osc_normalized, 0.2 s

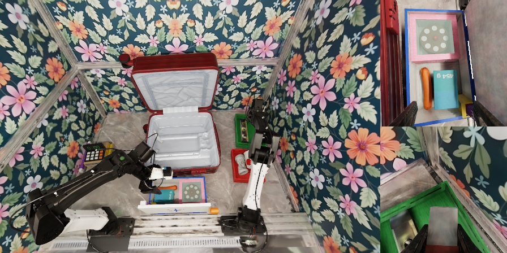R 586 -508 83, 54 -42 -73, -61 -79 0, 37. L 136 70 164, -14 -52 -84, -99 7 12, 69. Camera -135 -72 897, 64 0 -77, -2 -100 -2

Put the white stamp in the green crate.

[-0.001, 0.005, -0.098, 0.001, 0.006, -0.010, 1.00, 0.000, 0.000, 0.000, 0.000, 0.000, 0.000, -0.47]
